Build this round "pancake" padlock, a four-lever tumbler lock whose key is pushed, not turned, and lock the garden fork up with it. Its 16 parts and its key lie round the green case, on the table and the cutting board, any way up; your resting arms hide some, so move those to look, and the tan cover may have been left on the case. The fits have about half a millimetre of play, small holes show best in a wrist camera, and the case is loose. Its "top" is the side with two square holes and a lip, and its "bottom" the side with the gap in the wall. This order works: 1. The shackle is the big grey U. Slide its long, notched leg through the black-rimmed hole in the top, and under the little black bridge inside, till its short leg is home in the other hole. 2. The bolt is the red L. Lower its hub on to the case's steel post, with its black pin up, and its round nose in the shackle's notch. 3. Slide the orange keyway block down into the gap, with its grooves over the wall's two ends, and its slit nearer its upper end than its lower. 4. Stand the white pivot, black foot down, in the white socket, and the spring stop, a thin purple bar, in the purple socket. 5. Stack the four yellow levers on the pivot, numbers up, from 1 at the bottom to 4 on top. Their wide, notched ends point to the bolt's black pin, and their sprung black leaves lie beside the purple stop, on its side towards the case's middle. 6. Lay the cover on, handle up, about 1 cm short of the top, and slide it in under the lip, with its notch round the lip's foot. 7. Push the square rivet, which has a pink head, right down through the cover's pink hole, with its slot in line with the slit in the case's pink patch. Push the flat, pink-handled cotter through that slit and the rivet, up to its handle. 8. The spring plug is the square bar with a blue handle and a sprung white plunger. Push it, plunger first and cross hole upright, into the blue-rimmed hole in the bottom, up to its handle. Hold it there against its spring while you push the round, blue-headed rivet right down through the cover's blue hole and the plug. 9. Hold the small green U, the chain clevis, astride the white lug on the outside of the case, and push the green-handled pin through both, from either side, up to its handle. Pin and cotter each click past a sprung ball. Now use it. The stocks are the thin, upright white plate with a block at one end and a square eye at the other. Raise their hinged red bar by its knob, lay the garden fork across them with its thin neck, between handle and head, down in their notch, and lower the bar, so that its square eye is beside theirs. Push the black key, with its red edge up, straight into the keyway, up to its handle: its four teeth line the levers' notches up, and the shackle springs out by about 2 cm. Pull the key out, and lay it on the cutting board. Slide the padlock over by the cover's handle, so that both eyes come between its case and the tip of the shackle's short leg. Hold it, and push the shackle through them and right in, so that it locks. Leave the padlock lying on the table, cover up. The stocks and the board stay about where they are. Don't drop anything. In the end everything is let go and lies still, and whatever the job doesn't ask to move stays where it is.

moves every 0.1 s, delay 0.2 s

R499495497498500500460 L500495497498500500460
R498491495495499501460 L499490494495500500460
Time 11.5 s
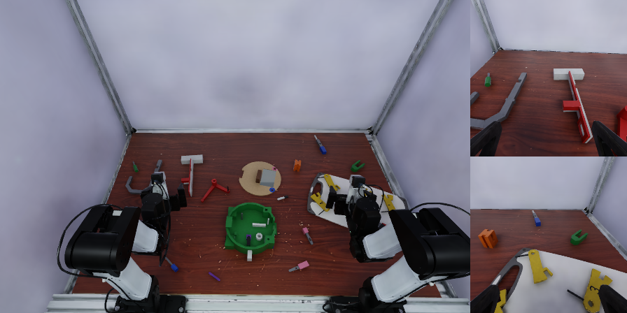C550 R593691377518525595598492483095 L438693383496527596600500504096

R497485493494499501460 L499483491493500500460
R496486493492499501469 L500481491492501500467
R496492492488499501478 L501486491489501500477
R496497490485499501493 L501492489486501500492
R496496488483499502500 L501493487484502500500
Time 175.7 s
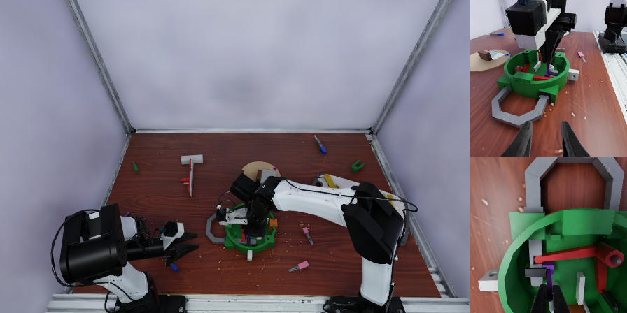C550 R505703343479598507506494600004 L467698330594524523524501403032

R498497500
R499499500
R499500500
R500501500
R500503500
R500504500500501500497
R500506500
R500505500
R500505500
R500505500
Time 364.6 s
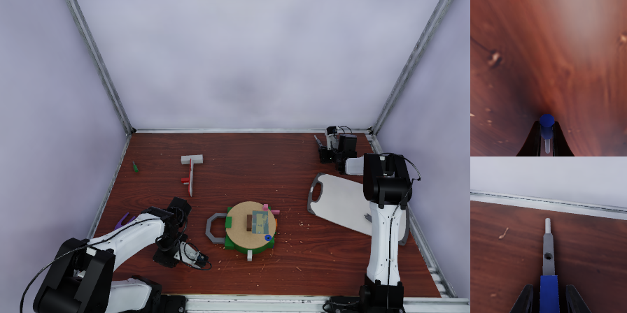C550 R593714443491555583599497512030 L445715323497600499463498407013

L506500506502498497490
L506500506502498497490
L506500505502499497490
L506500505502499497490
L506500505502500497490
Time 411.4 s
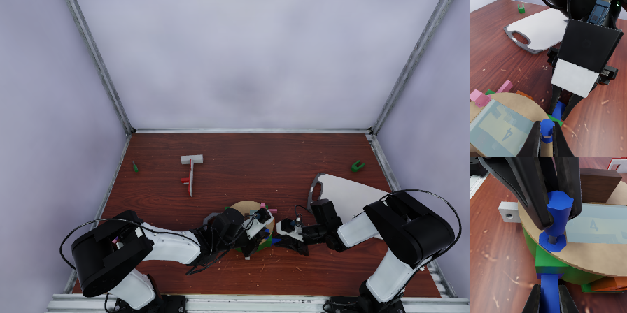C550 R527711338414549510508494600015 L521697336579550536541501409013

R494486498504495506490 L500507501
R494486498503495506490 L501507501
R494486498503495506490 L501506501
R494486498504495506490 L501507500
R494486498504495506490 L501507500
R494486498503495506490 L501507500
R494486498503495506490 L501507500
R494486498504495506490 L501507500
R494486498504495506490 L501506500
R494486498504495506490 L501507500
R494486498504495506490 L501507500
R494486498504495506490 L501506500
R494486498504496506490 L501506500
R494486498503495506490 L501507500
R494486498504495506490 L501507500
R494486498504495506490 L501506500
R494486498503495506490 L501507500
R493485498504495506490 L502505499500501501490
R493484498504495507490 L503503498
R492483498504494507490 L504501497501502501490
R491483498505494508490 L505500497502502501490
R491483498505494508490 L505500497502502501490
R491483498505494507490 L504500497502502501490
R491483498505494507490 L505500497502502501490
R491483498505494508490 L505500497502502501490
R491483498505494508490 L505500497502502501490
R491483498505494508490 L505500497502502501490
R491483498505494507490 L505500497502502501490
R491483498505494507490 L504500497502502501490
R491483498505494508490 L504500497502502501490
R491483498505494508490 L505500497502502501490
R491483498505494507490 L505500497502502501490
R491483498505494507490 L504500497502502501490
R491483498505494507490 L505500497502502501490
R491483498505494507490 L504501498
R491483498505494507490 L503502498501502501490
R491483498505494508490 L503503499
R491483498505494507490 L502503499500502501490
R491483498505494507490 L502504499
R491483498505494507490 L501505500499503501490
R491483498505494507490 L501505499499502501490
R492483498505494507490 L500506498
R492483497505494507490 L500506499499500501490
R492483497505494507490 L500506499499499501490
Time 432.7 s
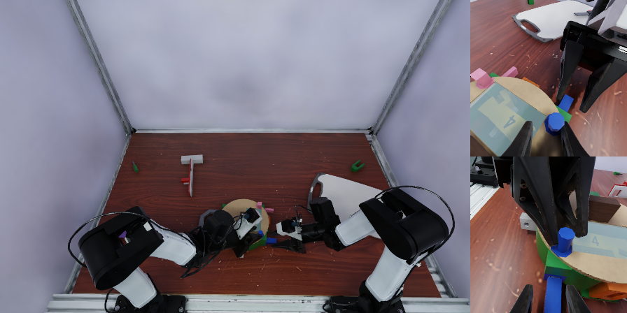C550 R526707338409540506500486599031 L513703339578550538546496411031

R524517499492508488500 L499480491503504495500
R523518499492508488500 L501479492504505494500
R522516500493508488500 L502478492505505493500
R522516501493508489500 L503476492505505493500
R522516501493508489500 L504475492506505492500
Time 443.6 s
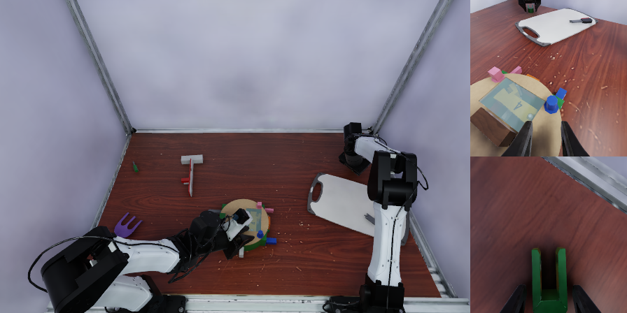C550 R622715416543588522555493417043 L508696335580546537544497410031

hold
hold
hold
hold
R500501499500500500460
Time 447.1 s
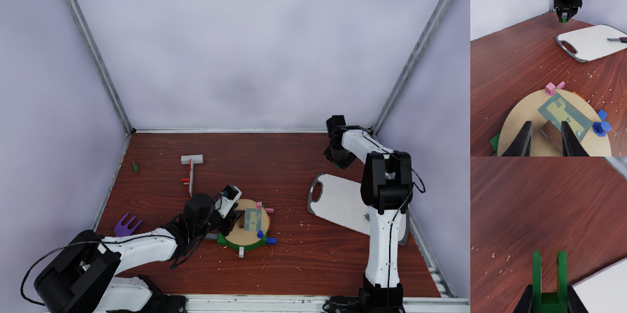C550 R601703414538589524565493424027 L500687355568543559566499425031

R467463500510499500490 L481488530500487499500
R468466497509499500490 L478491530499486499500
R463465495509499500490 L472490537499484499500
R470466499509499500490 L479490530500487499500
R468465498509499500490 L478490529500487499500
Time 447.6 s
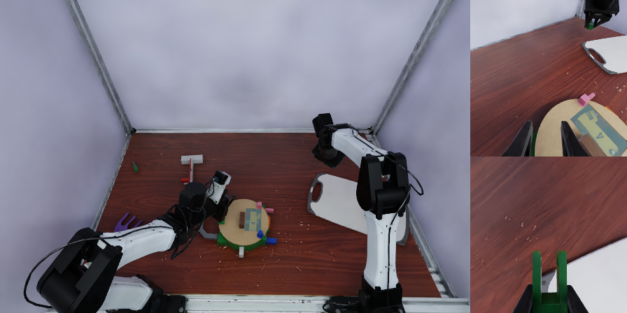C550 R586698411534590528569496428027 L491684368556543570579498438031

R469466494509499500490 L475492529499487499500
R464466491509499500490 L468492535499484499500
R471467494509499500490 L475492527499487499500
R470466494509499500490 L475494525499488499500
R471468491509499500490 L471494526499487499500
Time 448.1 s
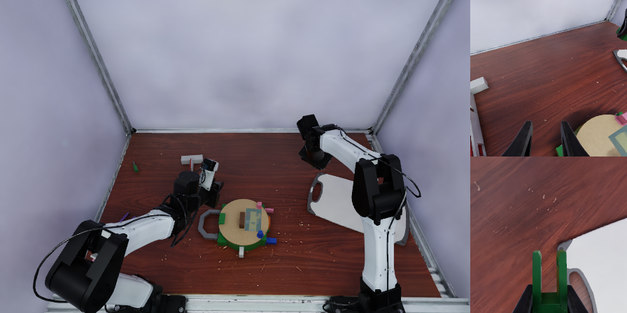C550 R571695407531590532574499433027 L482684379543544579588498453031

R467468487508499500490 L464495531499484500500
R473470491508499500490 L472495524499487500500
R471469490509499500490 L473496522499488499500
R472470488509499501490 L469497523499487499500
R468469483509499501490 L462498527499484499500
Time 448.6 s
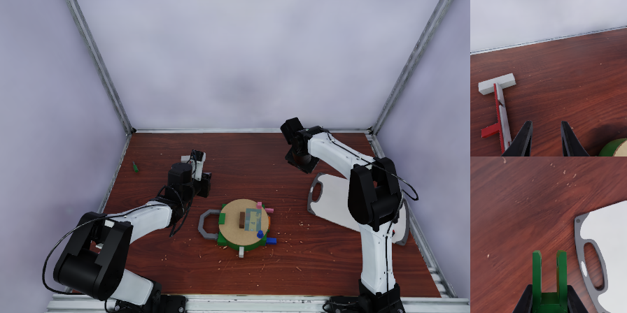C550 R558692402527590534578500438027 L472684388531546583594498466031

R473470488509499501490 L470497522500487499500
R473470487509499501490 L470498520500488500500
R474472485509499501490 L467498520499487500500
R471473481508499501490 L459499524499485500500
R475473486508499501490 L468497519500488499500
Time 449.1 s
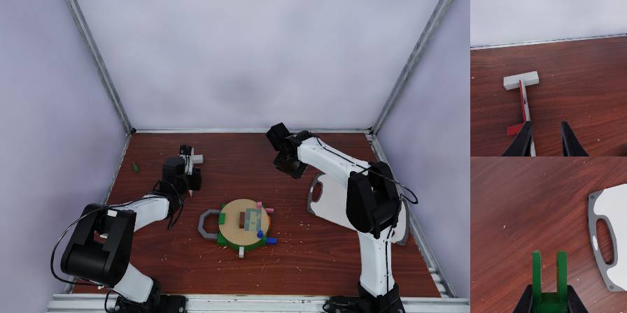C550 R547690394524590536582501442027 L460686396517549586598498482031

R475473485508499502490 L468500516499488499500
R476474482508499502490 L466502515499487499500
R473474477508498502490 L459503519499485500500
R477474482508499502490 L467502515499488500500
R477475482508499502490 L466502514499488500500
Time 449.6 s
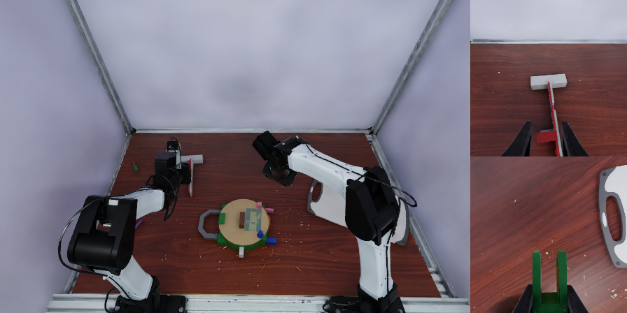C550 R535689384521590538585502448027 L446689402502551586600499498031

R479477480508499502490 L464503513499488499500
R476478475508498502490 L457505515499485499500
R479478481508498502490 L466504511499488499500
R479478480508498503490 L467505509499488500500
R480479479508499503490 L464506509499488500500
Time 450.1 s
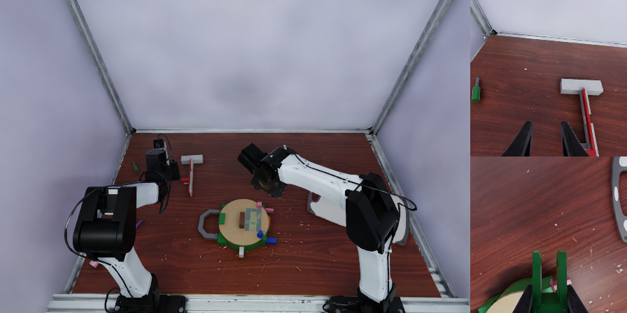C550 R524688373517590539589503455027 L432693407489554583599499514031

R478480473508498503490 L456508510499486500500
R480479479508498503490 L464506508499488500500
R481480478508498503490 L465506507500489500500
R483481477508499503490 L465507507500489500500
R482483472507498503490 L458511507499487500500
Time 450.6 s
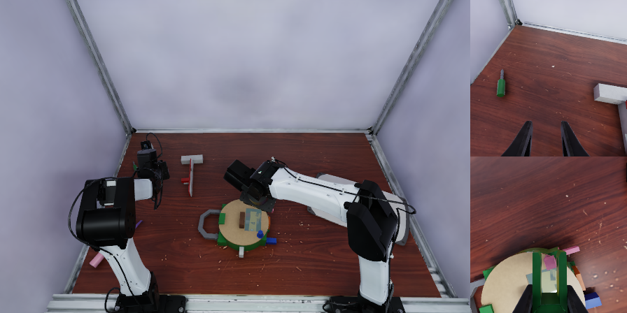C550 R516689362514591540592504461027 L420698408478557579596501526031

R484482478507498503490 L465507506500488500500
R485483477507498503490 L468506506501489500500
R486484475507498503490 L470505506501490500500
R484486469507497503490 L466509506500489500500
R485484476507498503490 L471506504501491500500
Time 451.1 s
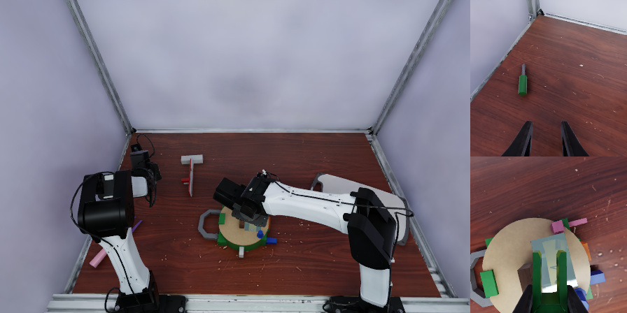C550 R510690350512591541594503467027 L408704409469560574593502538031

R487486476507498503490 L478505504501493500500
R489488475507498503490 L484504504501495500500
R489491469507497503490 L484505506502495500500
R489488476506498503490 L485503505502495501500
R489488477507498504490 L488499505502496501500
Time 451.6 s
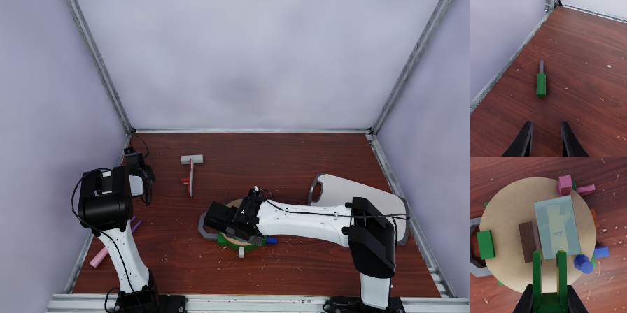C550 R505693336510591541597501475027 L401710409464562569590503544031

R490491476507498504490 L491494506503497501500
R490496469507497503490 L492492507503497501500
R489493475506497504490 L493492507503497501500
R489495477506498504490 L493493506503497501500
R491500478507498503490 L494496504502498500500
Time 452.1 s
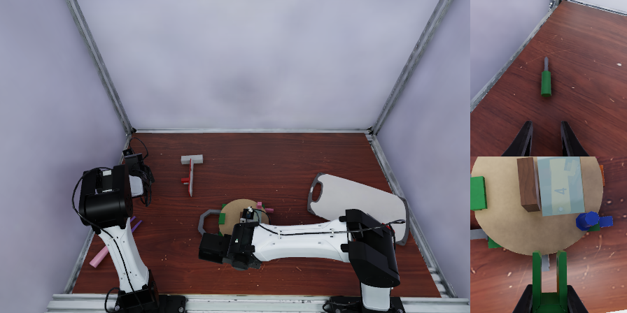C550 R502697322508590542599499484027 L400711409462562569589503546031

R492507472507497502490 L496499501
R492505477506497502490 L497501500
R492511486506498501490 L500500501
R493515496506500501490
R494518499506500500490
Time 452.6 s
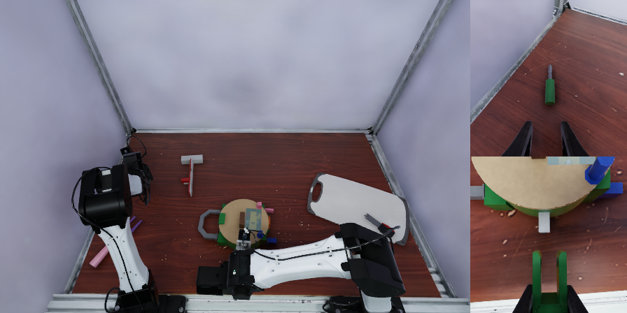C550 R501701311506590543599498490027 L398710410461561569588503548031

R494515499506500500490
R492508504506499502490
R491503508506500503490
R492501512506500504490
R492500513506500503490
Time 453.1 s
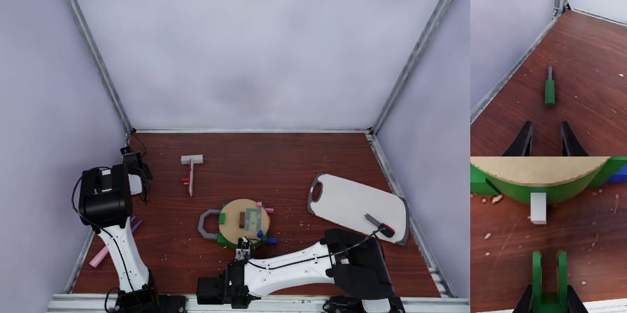C550 R502709310509590543599494490027 L398709411461561569588502548031

R493501514506500502490
R493500515506500502490
R494501515506500502490
R494499513506500501490
R493497511506499501490
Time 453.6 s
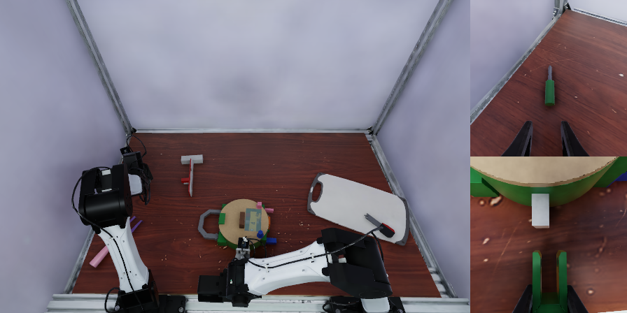C550 R501712311508590543599496490027 L398709411461561569588502548031

R493495509506499501490
R493493509506499502490
R494493508506500502490
R494493508506500502490
R495494507505500501490
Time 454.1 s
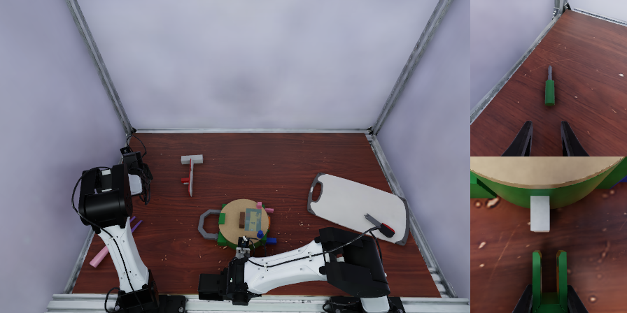C550 R501712312508589544599496490027 L398709411461561569588502548031

R495495505503500501490
R495496503
R495497501
R497497501
hold
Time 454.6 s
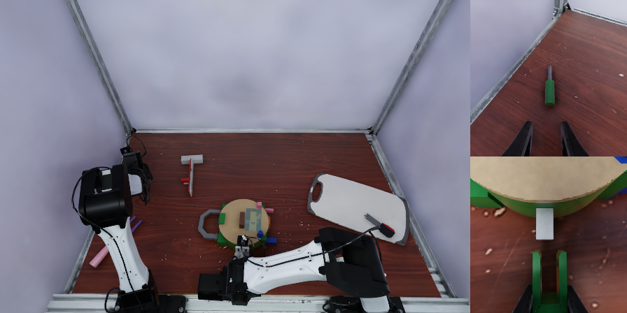C550 R500711314507587548599497490027 L398709411461561569588502548031

hold
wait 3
L497505506
L495509511501501500500
L495510511
L495510510
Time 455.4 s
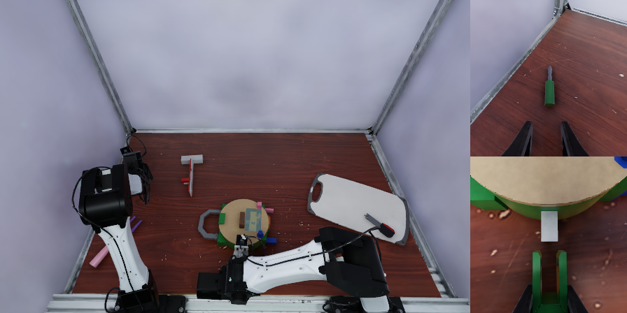C550 R500711314507587548599497490027 L398710412461561569588502548031

L494505511503501500500
L493501513504501501500
L494500510504501501500
L494500509503501501500
L494500509503501501500
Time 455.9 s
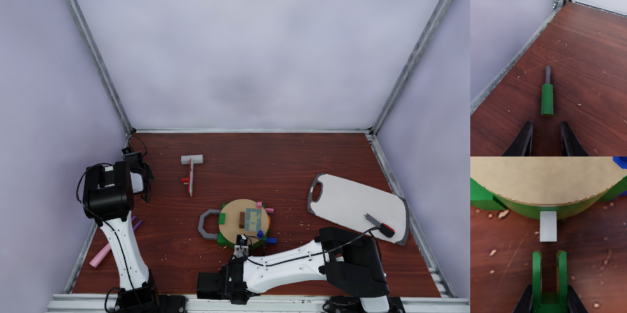C550 R500711314507587548599497490027 L397715415461562568588502548031

L494501510503501501500
L494502510
L495501508
L496499506
L497499503
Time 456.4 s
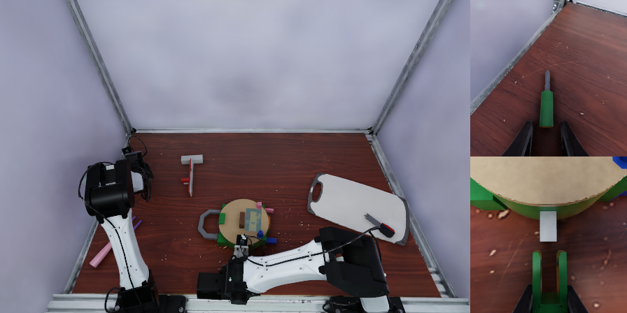C550 R500711314507587548599497490027 L395716418461561569588502548031

L497499502
L497499502
L498499502
hold
hold
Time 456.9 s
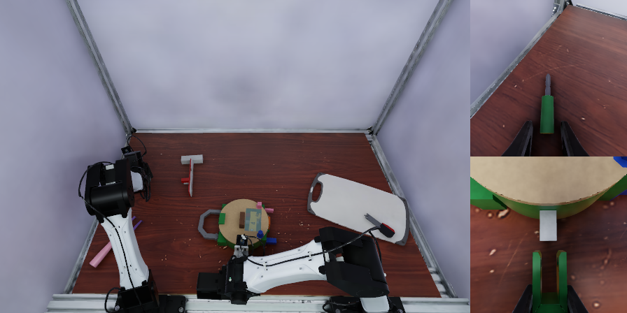C550 R500711314507588548599497490027 L394716418461560570588502548031

hold
hold
hold
hold
L500501499500500499469
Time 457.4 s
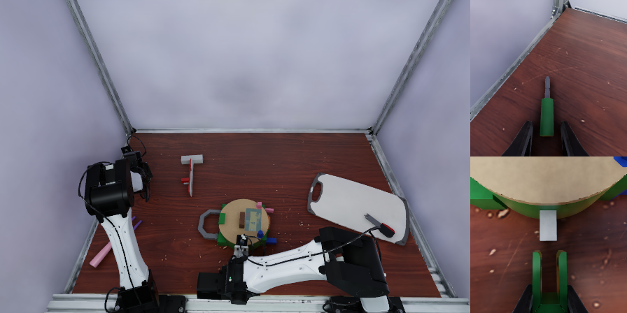C550 R500711314507588548599497490027 L395716419461559571588502547031

L500501499500500499469
L500501499499500500488
L500501499499500500489
L500501499499500500489
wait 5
L500489499
L500478499
L509461495499505501490
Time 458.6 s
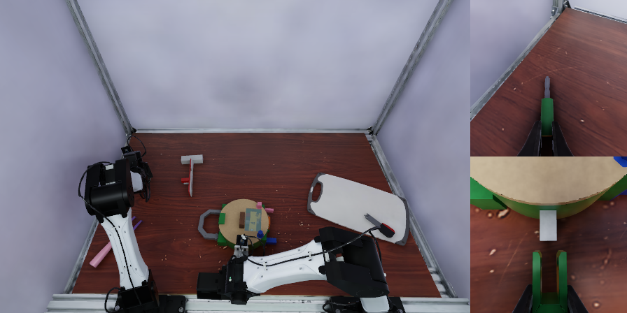C550 R500711314507588548599497490027 L395716419461559571588502547012

L517444492499510503490
L527440488498517504490
L535449484496521505490
L541470477492524505490
L545486473489526505490
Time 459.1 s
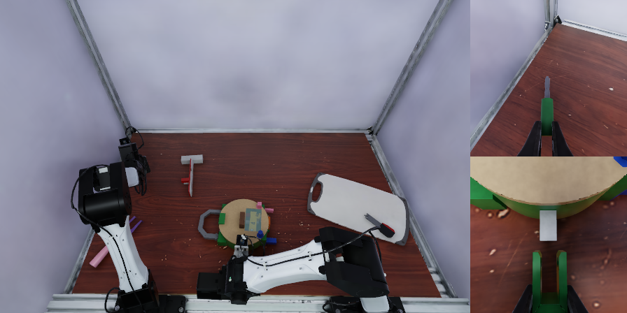C550 R500711314507588548599497490027 L398699416467559574593506537012

L548492470489527505490
L547489470490528505490
L546486470492528505490
L545486470494529505490
L546490467494529504490
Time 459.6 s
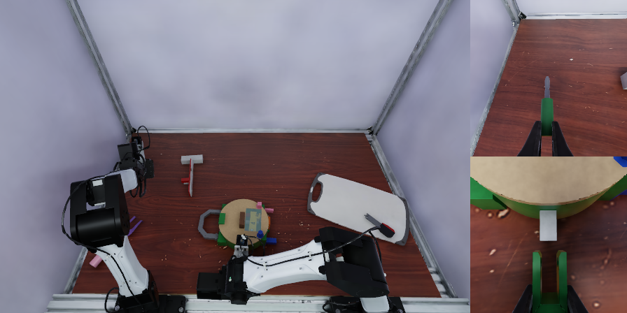C550 R500711314507588548599497490027 L412695405485567572599514507012

L546493464494529504490
L546494463495529503490
L545494462495529503490
L534496472497522501490
L534497471497522501490
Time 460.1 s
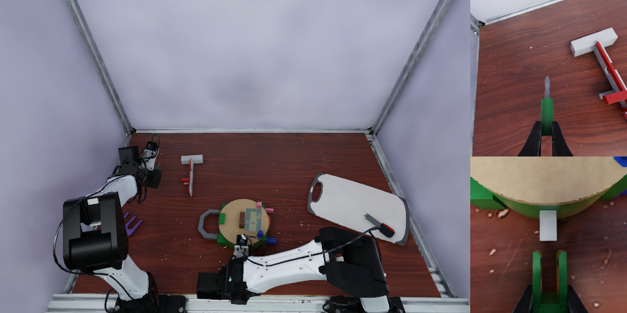C550 R500711314507588548599497490027 L425692392505572569595519473012

L536499467497523501490
L531498472498519500490
L533496470499521500490
L534497467500523499490
L530499470499519499490
